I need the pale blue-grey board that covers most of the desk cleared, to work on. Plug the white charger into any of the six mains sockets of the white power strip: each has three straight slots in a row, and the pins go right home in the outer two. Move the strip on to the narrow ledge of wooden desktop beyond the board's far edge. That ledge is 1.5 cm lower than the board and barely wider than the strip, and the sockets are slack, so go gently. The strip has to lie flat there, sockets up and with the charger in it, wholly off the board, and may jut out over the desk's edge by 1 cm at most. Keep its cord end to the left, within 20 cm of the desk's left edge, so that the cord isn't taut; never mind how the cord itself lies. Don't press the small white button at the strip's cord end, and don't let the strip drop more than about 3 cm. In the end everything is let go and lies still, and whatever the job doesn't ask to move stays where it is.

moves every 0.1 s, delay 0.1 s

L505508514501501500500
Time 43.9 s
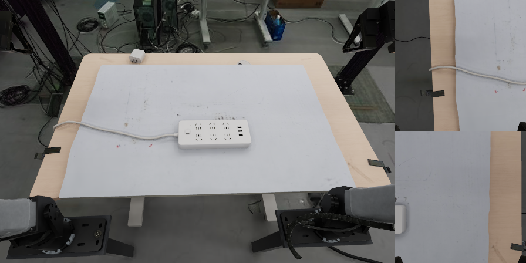C557 R585561341496589546600501506093 L410560333501589545600498501093

L509516527502502500500
L516529548503504500500
L519535563505504500500
L521538574508503500500
L520536578510502500500
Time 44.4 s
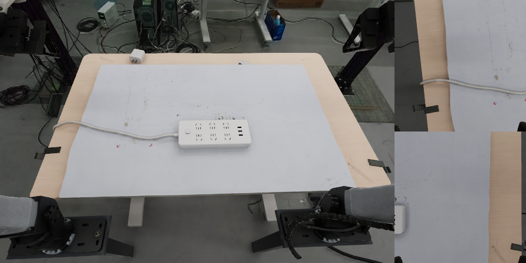C557 R585561341496589546600501506093 L416574348505590544600498494093

L520532580512502500495
L520531581512502499495
L521532580512503499495
L522532579511504499500
L523528581512504499500
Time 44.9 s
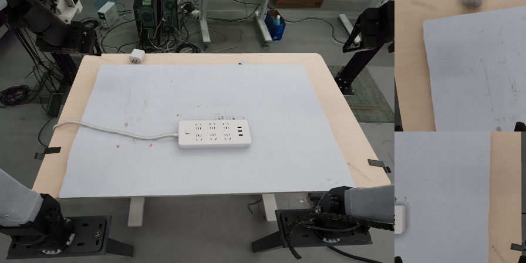C557 R585561341496589546600501506093 L425594375508587548599498487087

L524523583514504499500
L525522582514504499500
L525524580513504499500
L522526571511504499500
L520528560510504499500
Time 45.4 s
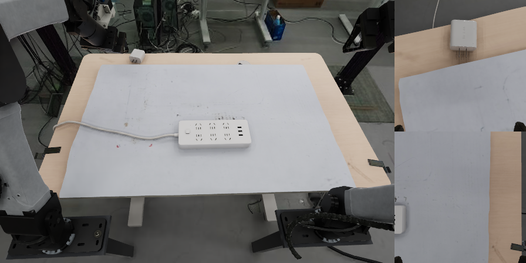C557 R585561341496589546600501506093 L434610405512582556598499481087

L513525538507503499500
L508521522506502499500
L505508512505501499500
L504501509505501499500
L504500506503501499500
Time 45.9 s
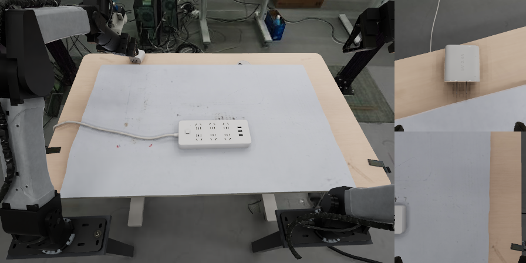C557 R585561341496589546600501506093 L436618413513579559598500480087

L504502503
L504503502
L504504501
L504503501
L503504500
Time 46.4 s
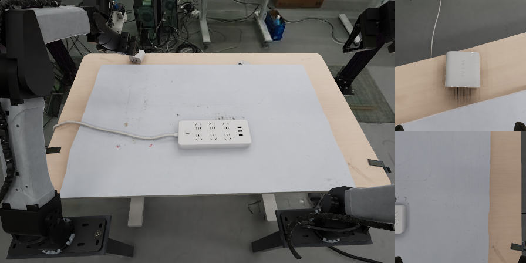C557 R585561341496589546600501506093 L436618414513578561598500480087

L503504500
L501504499
L500503499
hold
hold
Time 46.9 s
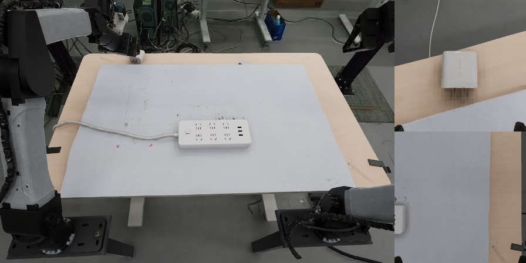C557 R585561341496589546600501506093 L437619414514578561598499479087

hold
L500506505
L502513509
L503521517
L504521522501501500500
L504509520503501500500
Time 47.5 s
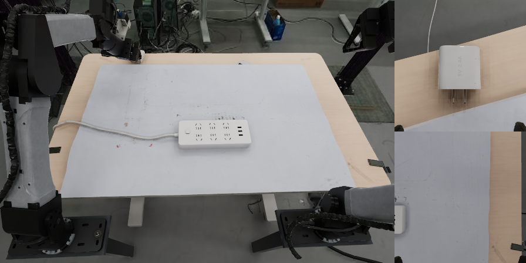C557 R585561341496589546600501506093 L437628416514581558598499479087

L504503519504501500500
L504499518504501500500
L504498520505501500500
L503498514503501500500
L502499511
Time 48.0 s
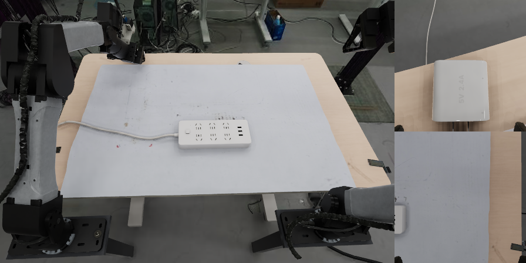C557 R585561341496589546600501506093 L438634421514580558598499478087

L502497511
L502497510
L502499508
L502501508
L502498507
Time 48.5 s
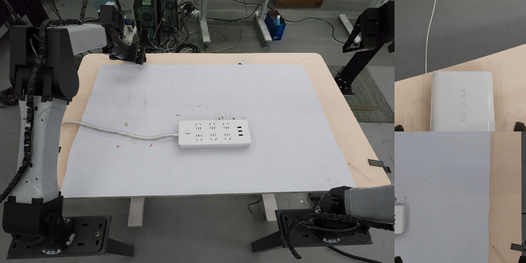C557 R585561341496589546600501506093 L439636424514579559598499478087

L502497506
L502497505
L502495505501500500460
L501496503501500500460
L501495502501500500460
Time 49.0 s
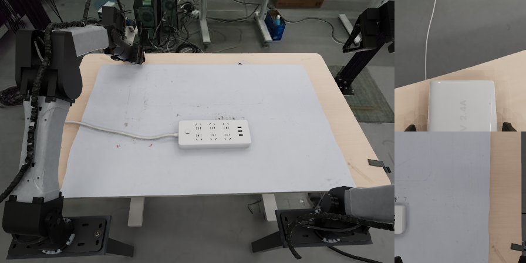C557 R585561341496589546600501506093 L439637425515579560598499478049

L500495502501500500460
L500495502501500501460
L500495502501500501460
L500495502
L500495502
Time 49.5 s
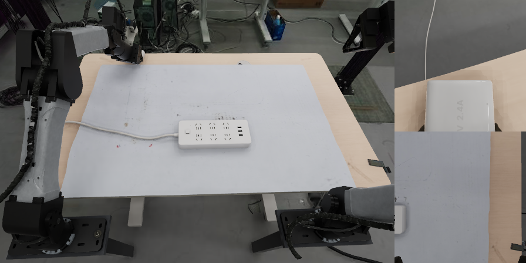C557 R585561341496589546600501506093 L439637425515579560598499478048

L500495502
L500495502
L499495502
L499496502
L498498502
L499498501
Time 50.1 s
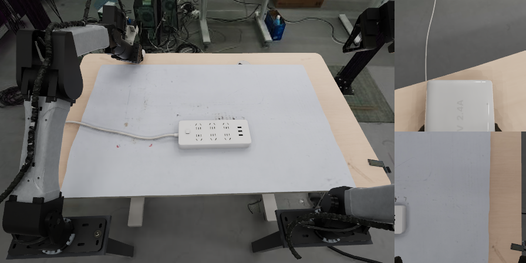C557 R585561341496589546600501506093 L440636425514579560597499478048

hold
hold
R489506502495501506500 L500441502507500499490
R478513503491501512500 L500382505515500498490
R461522505483502521500 L512383486520506501490
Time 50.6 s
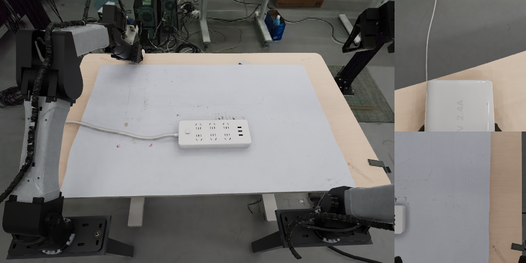C557 R585562342495590544600503505093 L439635425514579559597499478048

R447526506478503528500 L525392469525512503490
R439527505476504533494 L539435446527519507490
R437526503474505535494 L551476441528524509490
R436524502474506536493 L554498441529526510490
R434524501473506537500 L552495443531527510490
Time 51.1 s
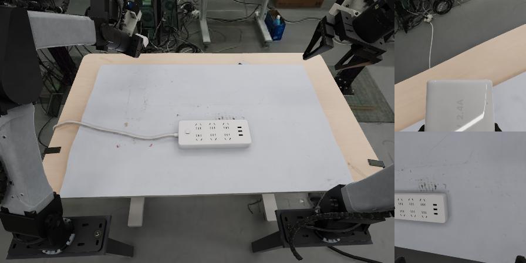C557 R565576347464592517593537496086 L453616402523568570589514458048

R433525501472505538495 L551473448537527508490
R432524502471505538500 L552454451542528506490
R433523505472505538500 L554446450543528505490
R433521506472506538500 L554450445542529505490
R434519507473506539494 L553456441540528505490
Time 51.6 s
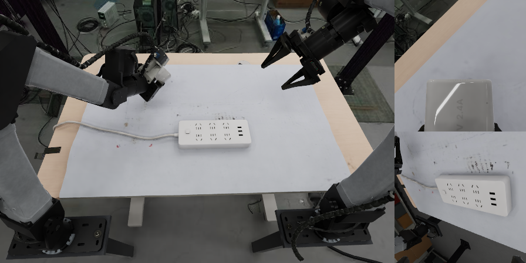C557 R542590348429570489570566473082 L473619375542549576566541437048

R434517509473506539494 L552460438538528505490
R437511507477505535495 L548460442536526504490
R439505505481505531500 L543458447534524503490
R450500502487504523500 L532458459530519500490
R459499501491503516500 L523462468525514499490
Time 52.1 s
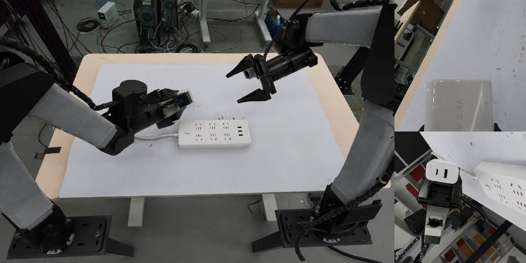C557 R519600349410537478543576451075 L492615352564532570536568436048

R475497503494503510500 L512467481518508497490
R486495503496502507500 L505473490512505496490
R494492503497502505500 L500477495508502495490
R496491501497501504500 L499480495506502495490
R497491498497500504500 L499482495505501496490
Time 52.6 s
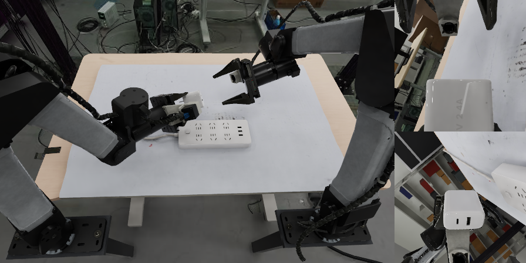C557 R514601350407532480538576448075 L495611349568524569532575442048

R497492496497500504500 L498484495504501496490
R498493496498499503500 L499486496504501496490
R498495497 L500491497502501497490
R499495498 L500497499
R499496499
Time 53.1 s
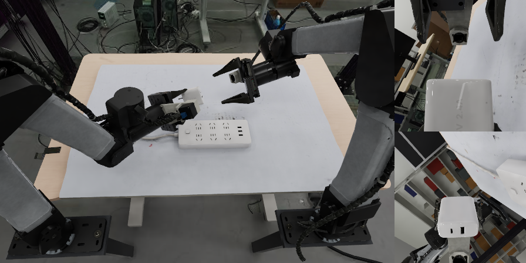C557 R513600350406528479535575445075 L495607347570519569534576445048

R499497500
R499498501
R499498502
R500499501
hold
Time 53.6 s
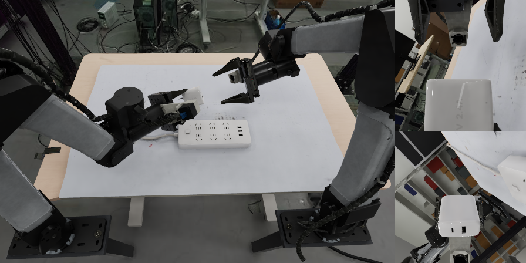C557 R513599350406528479535576445075 L495606347570519569534576445048

hold
hold
hold
hold
R494502499
R487503497
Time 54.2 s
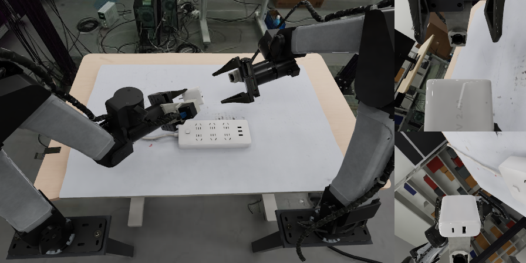C557 R513599350406528479535576446075 L495606347570519569534576445048

R478505494
R474507492
R479506496
R483505501500503499500
R486505504500504499500
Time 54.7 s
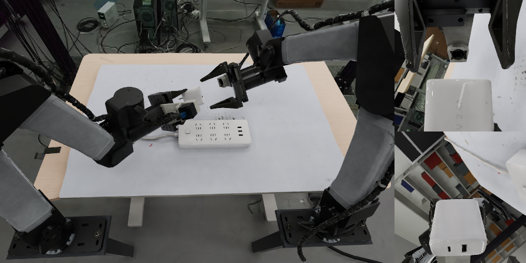C557 R504601346407527476536576446075 L495606347570519569534576444048

R487506503500504499500
R490506503501503498500
R491505503501503498500
R493505504501503498500
R493506502501503498500
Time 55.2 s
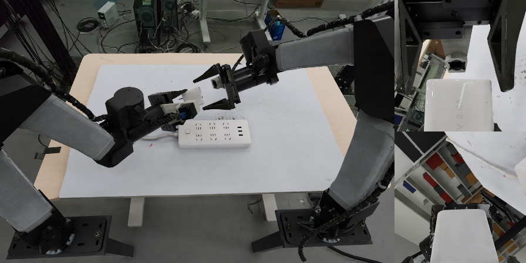C557 R500602345406526477535576445075 L495607347570519569534576444048

R492507501501503498500
R492507501501503498500
R494506502501503498500
R497504503501503498500
R500504504501503498500
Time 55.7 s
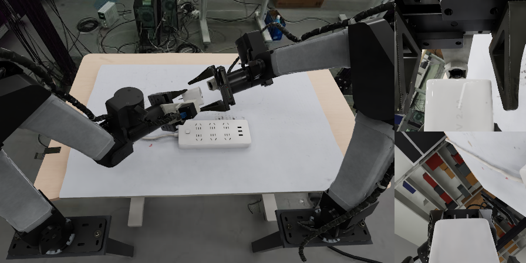C557 R497602345406526477535576445075 L495607347570519569534576444048

R501505503501503498460
R501505502501502498460
R501505502501502498460
R501503502501502499460 L501502499
R501503502501502499460
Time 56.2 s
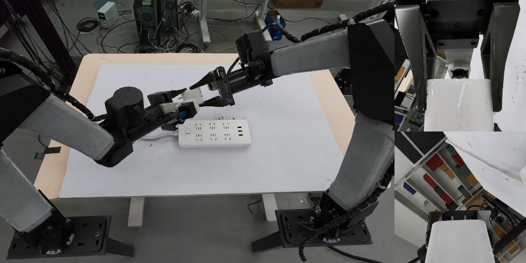C557 R497603345406527477535575444048 L495606348570519569534576445048

R500503503501502499460
R500502503
R500501503
R500501503
R500501503
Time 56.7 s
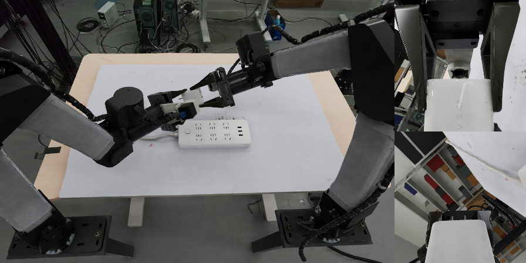C557 R497603344406526478535575444048 L495607347570519569534576444048

R500501503
R500501502
R500501502
R500500502
R500500502
R500501502
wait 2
L500500500500500500524
